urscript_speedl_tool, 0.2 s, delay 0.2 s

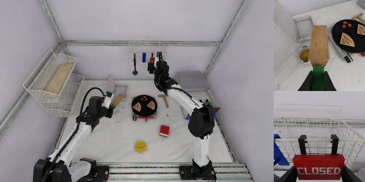R 133 538 715, -3 9 100, 100 -2 3, 74. L -153 704 463, 32 63 71, 92 -2 -39, 17. Camera 890, 1 76 65, 100 -1 0

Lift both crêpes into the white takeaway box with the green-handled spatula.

speedl(in_tool([0.000, 0.000, 0.000, 0.00, 0.00, 0.00]), a=5) # right
rq_move(81) # right
speedl(in_tool([-0.047, -0.045, 0.008, -0.60, -0.06, 0.41]), a=5) # left
rq_move(255) # left
